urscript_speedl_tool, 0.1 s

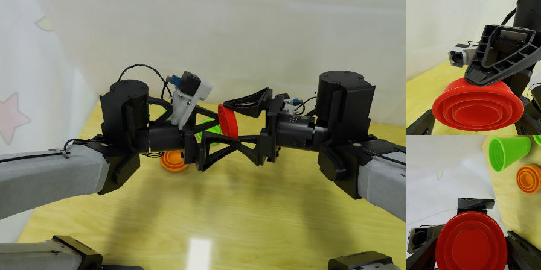R 43 395 301, -91 23 35, 10 93 -35, 75. L 33 412 295, 96 18 20, 25 -37 -89, 92. Camera 594, -2 82 57, 100 2 0

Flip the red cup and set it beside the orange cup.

speedl(in_tool([0.000, 0.000, 0.000, 0.00, 0.00, 0.00]), a=5) # right
rq_move(93) # right
speedl(in_tool([-0.008, 0.002, 0.002, 0.00, 0.00, 0.00]), a=5) # left
rq_move(0) # left
